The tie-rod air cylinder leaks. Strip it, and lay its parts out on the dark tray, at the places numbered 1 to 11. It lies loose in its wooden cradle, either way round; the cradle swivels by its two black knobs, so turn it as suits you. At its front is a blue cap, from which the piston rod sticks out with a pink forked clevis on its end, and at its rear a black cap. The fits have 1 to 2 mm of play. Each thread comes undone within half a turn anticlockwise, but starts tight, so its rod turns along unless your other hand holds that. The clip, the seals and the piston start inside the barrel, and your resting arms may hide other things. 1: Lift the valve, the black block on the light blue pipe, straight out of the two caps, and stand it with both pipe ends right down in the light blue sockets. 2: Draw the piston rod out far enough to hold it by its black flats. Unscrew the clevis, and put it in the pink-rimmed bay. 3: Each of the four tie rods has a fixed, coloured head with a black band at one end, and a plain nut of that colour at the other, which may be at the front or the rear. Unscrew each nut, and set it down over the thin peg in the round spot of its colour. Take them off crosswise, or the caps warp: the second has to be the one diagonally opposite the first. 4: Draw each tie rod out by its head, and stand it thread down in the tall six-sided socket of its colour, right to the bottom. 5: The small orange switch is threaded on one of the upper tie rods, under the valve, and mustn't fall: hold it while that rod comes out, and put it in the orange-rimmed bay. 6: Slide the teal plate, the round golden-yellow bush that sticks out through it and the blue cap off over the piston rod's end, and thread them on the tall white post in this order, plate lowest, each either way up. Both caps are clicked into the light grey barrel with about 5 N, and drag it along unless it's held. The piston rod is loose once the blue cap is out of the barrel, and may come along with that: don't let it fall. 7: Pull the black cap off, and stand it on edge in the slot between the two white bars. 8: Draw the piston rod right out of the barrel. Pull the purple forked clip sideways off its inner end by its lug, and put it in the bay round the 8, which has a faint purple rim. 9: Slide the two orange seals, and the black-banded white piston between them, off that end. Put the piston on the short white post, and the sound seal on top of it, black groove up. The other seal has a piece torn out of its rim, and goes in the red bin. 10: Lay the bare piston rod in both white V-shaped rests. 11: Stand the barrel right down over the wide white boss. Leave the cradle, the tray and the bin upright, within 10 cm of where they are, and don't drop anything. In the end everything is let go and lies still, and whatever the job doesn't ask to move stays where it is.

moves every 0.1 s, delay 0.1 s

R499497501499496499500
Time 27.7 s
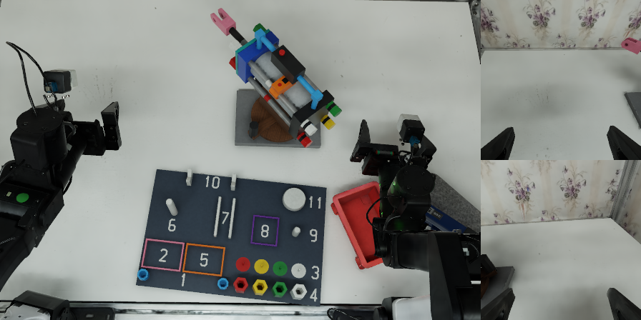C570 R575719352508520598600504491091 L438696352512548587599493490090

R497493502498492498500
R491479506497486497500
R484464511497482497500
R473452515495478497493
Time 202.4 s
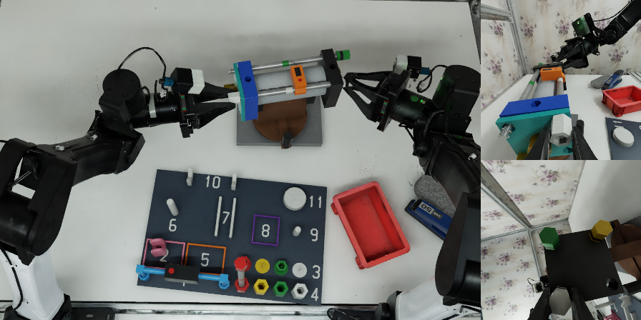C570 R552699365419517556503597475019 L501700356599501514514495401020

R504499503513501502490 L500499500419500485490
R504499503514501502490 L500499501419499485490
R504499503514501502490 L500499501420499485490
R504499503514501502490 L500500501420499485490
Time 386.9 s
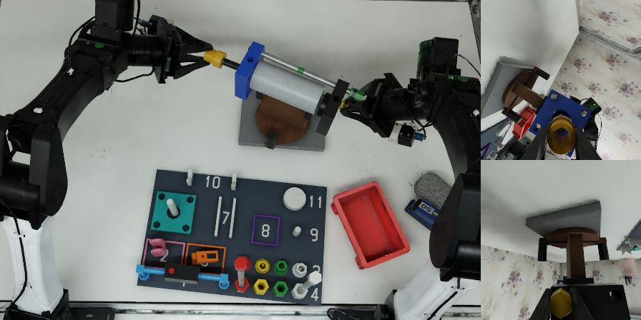C570 R555717361436571529458499409017 L490707384592535516524415547025

L491511507
L492510507
L492510506
L493509507
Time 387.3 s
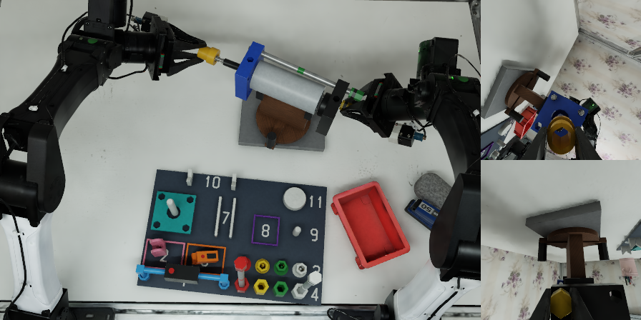C570 R555717361436571529458499409017 L487707385592535516524415547025

L491508507
L490506507
L492509506
L495513505497500500490
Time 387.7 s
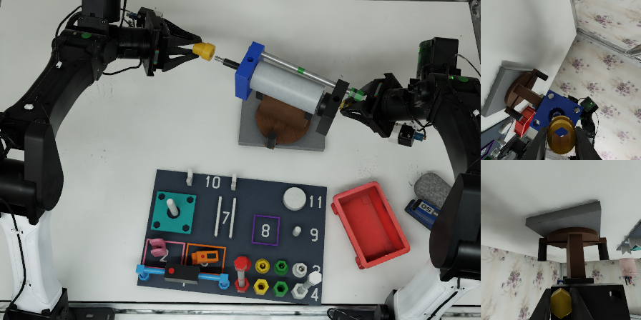C570 R555717361436571529458499409017 L484705387592534516524414546025

L498516504497500500490
L499516504497500500490
L499516504497500500490
L499516504497500500490
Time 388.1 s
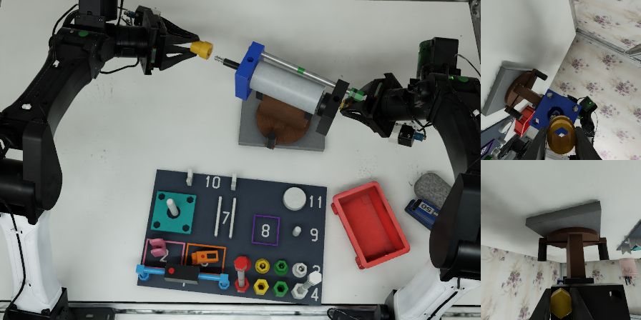C570 R555717361436571529458499409017 L484705387593534516524415546025

L499513504
L499506503
L499499502
L499496501
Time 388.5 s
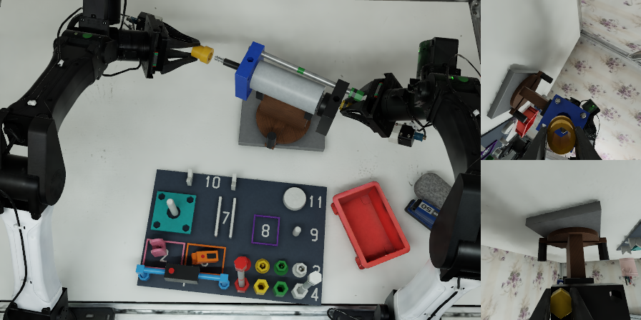C570 R555717361436571529458499409017 L484709387592535515524416549025

L500497500
L500498500
L500498500
L500498500
L500498500
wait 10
L496496500503501504490
L493494500505501508490
L491494493509502515490
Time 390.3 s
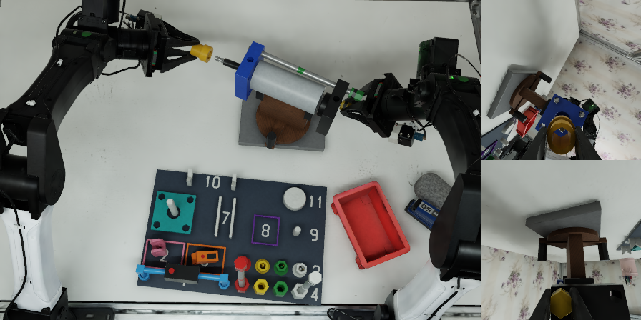C570 R555717361436571529458499409017 L483708388592535515525415547025

L489500486510501520490
L489506473510501524490
L490504464512501526490
L491506456512501527490
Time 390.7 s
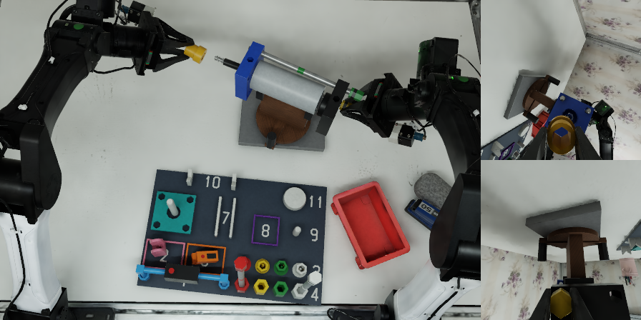C570 R555717361436571529458499409017 L480706385586547518538415536025

L495509452513502527490
L496511465509501521490
L495513466509501520490
L493513466510500521490
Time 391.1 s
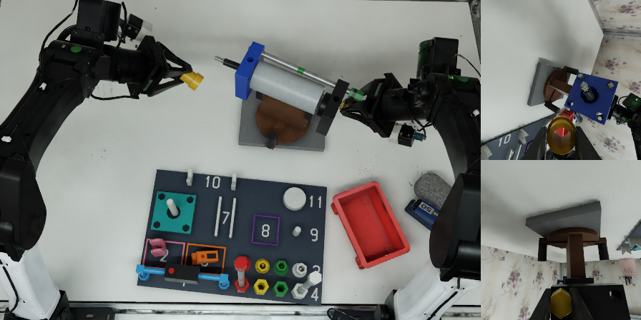C570 R555717361436571529458499409017 L479705371576561522556421524025

L493514466508499519490
L494508464510500520490
L494505465512500520490
L492508467511499519490
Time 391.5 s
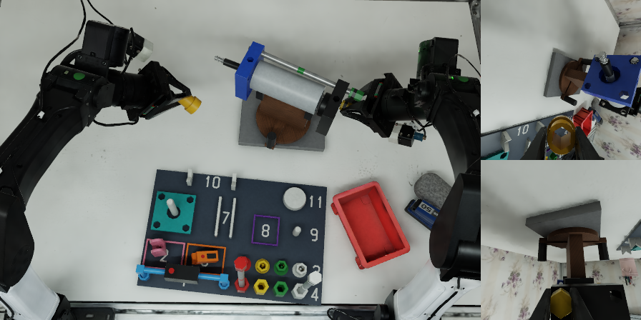C570 R555717361436571529458499409017 L478707360566570527568429516025

L491508465511499520490
L490507465512499520490
L489508468510498519490
L489507466511498520490
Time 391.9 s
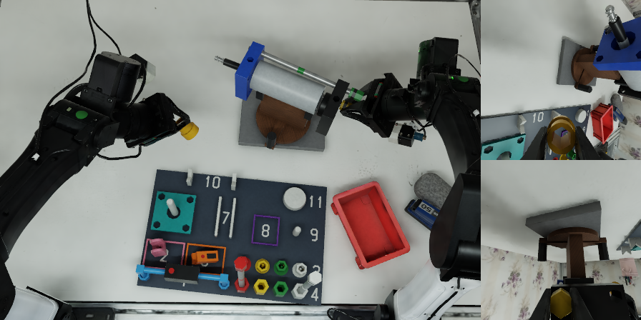C570 R555717361436571529458499409017 L478707347556576533579439507025

L487507465511498521490
L487509468509497520490
L485509467510497521490
L482510467511496523490
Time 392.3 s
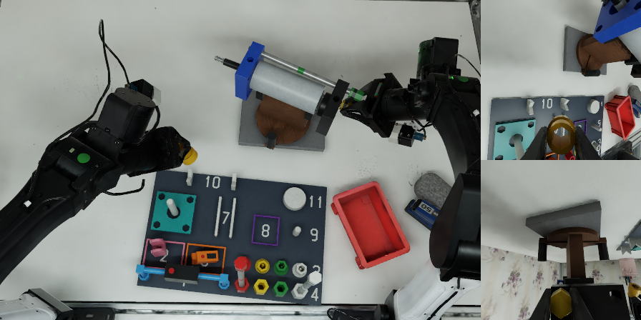C570 R555717361436571529458499409017 L478706335547579541587450497025

L482512472508496521490
L480512475508495521490
L479512480509494520490
L478514480509493521490
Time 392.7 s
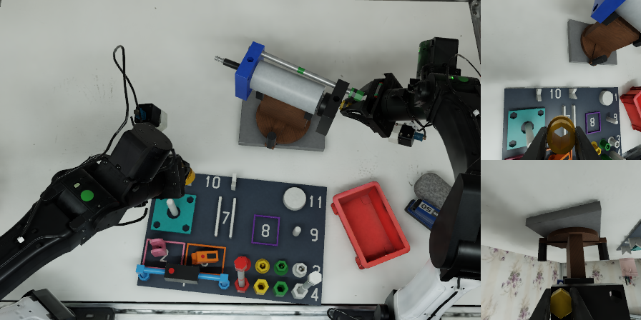C570 R555717361436571529458499409017 L477706325536580548593465489025

L480514482509494520490
L480512489509493519490
L479513492509493517490
L479512493508494516490
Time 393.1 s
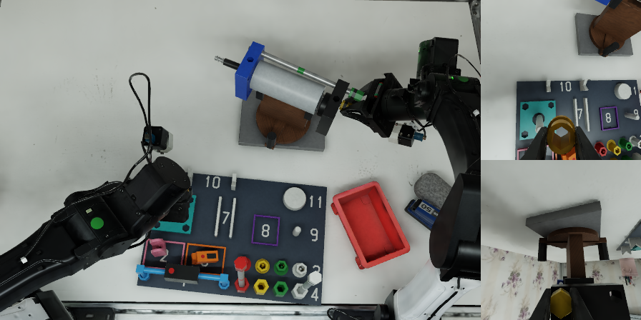C570 R555717361436571529458499409017 L476708319525580554597479486025

L480510496507494513490
L481510498507494513490
L483511499507495513490
L484513498507495514490
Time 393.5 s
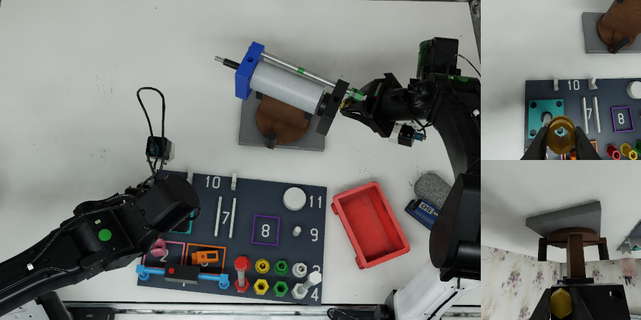C570 R555717361436571529458499409017 L475710317519579559598488485025

L484513499506495513490
L484512501505495511490
L484510502504495509490
L485509502503495507490
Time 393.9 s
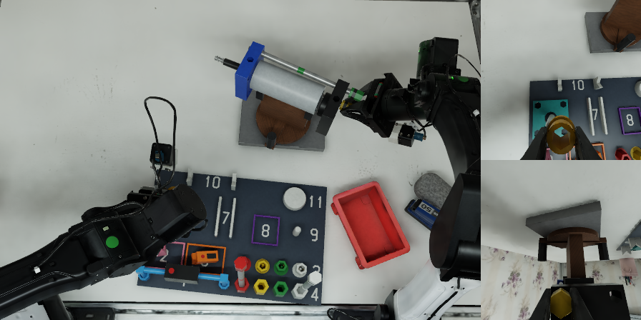C570 R555717361436571529458499409017 L474711316514577562599494485025

L487508501503496507490
L487508501502496506490
L489506501502496505490
L492504501501497504490
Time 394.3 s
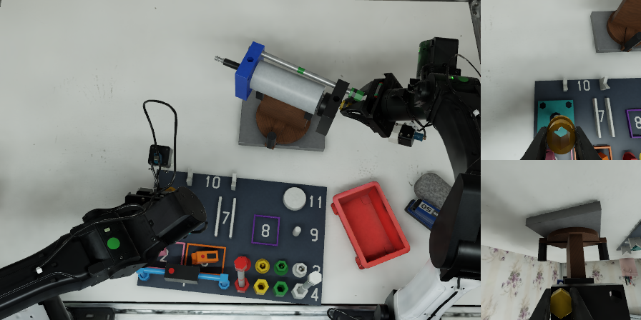C570 R555717361436571529457499409017 L472712317511577563599498486025

L495502501501498503490
L497501500
hold
hold
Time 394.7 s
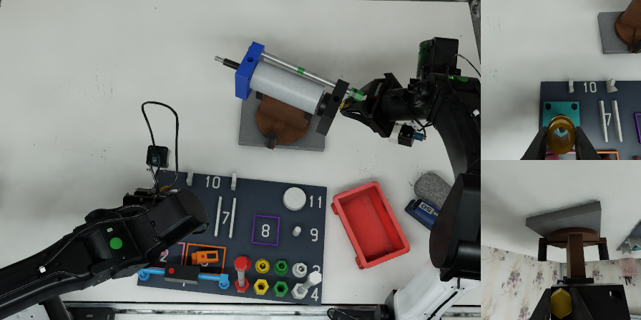C570 R555717361436571529457499409017 L471713317507576565599500489025

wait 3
L501503498
L502506497
L502505497
L502502499
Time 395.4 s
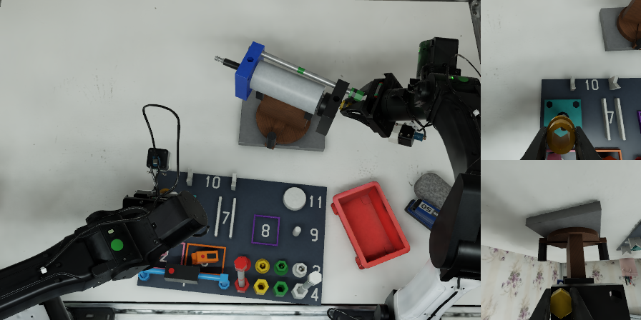C570 R555717361436571529457499409017 L470714316506577564599502488025

L503499501
L502499502
L502498502
L502498502
L502498502
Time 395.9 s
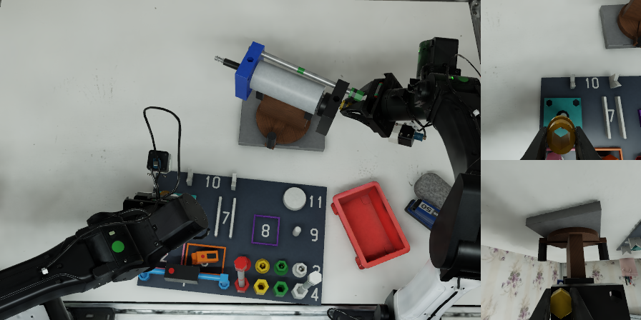C570 R555717361436571529457499409017 L470715316506577564599502488025

L502499502
L501499501
hold
hold
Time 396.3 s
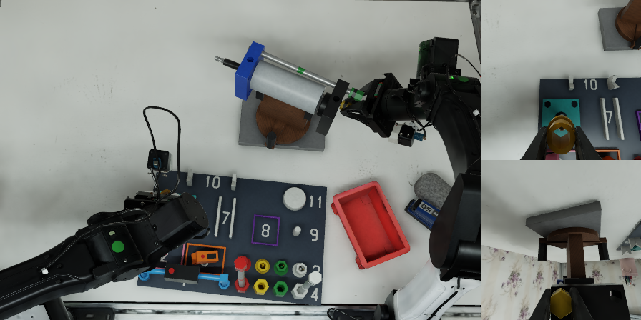C570 R555717361436571529457499409017 L471715316507576565599501488025

hold
L500501501
L500502501
L499502501
L499502500
L500504500
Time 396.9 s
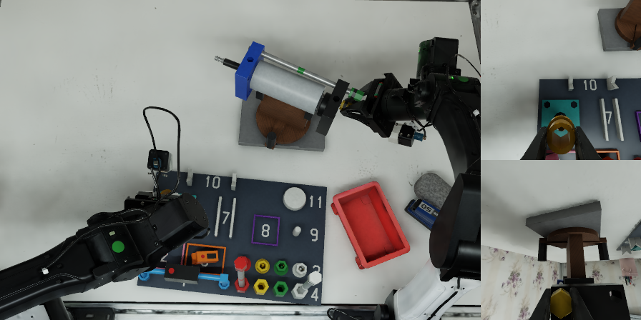C570 R555717361436571529457499409017 L471715316507576565599500489025

L500506500
L500508500
L500509500
L501509500
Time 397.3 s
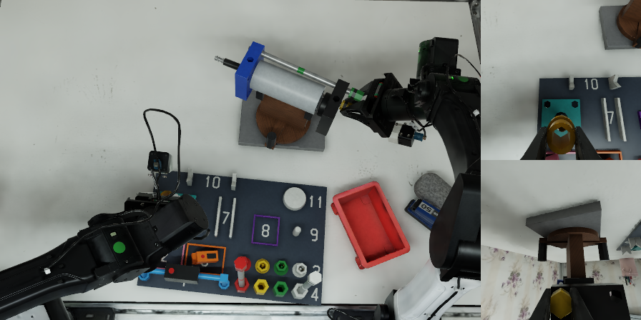C570 R555717361436571529457499409017 L471716316507576565599501489025

L501509500
L500507500
L500504500
hold
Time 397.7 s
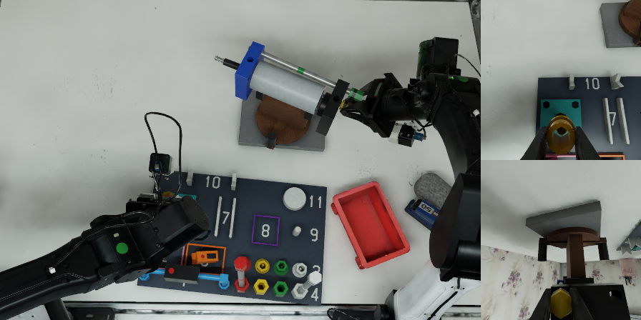C570 R555717361436571529457499409017 L471719316507576565599500489025

hold
hold
L500512499
L500523499
L500520500
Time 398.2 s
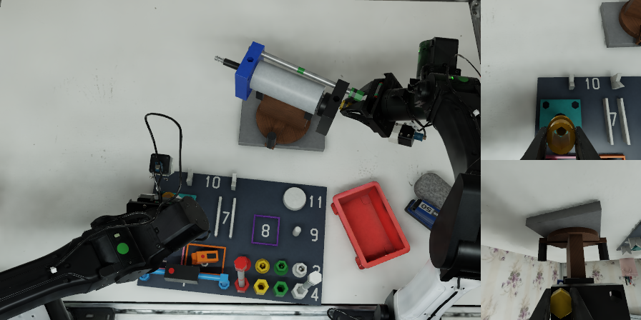C570 R555717361436571529457499409017 L471720316507576565599500489025

L500520500
L500518500
L500519500
L500513500
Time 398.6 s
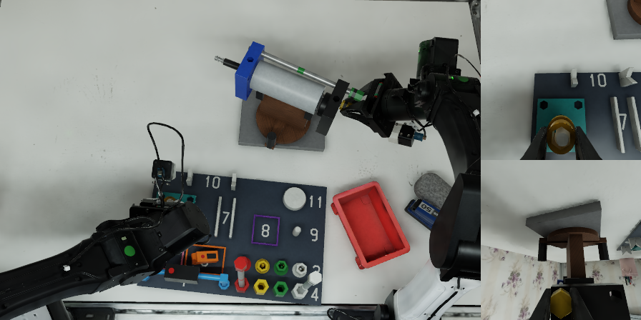C570 R555717361436571529457499409017 L471727316507576565599501489025

L501511500500500499490
L501510499
L500510499
L500510500
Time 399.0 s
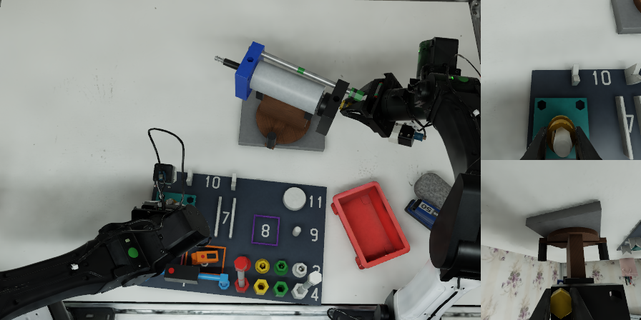C570 R555717361436571529457499409017 L471731316507576565599500489025

L500509500
L500510500
L501509499
L500506499
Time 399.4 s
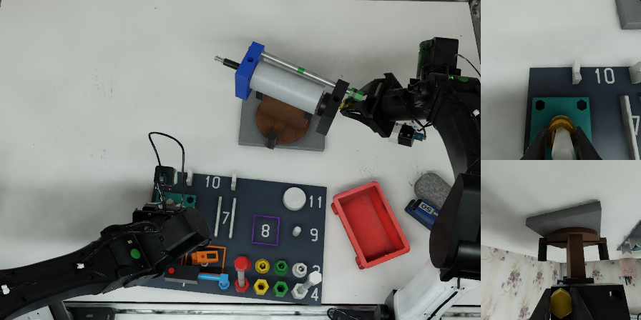C570 R555717361436571529457499409017 L471734316507576565599500489025

L500503500
hold
hold
hold
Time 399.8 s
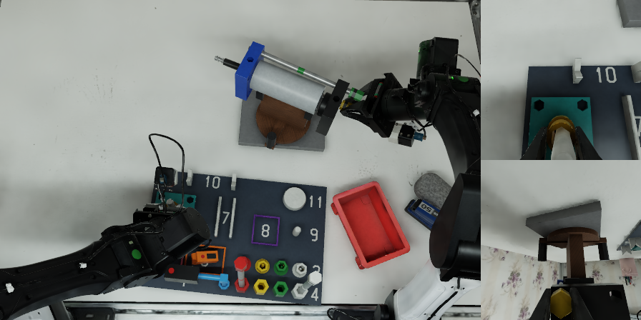C570 R555717361436571529457499409017 L471735316507576565599500489025

hold
L500500499499500500515
L500500499499500500515
L501500499499501500514
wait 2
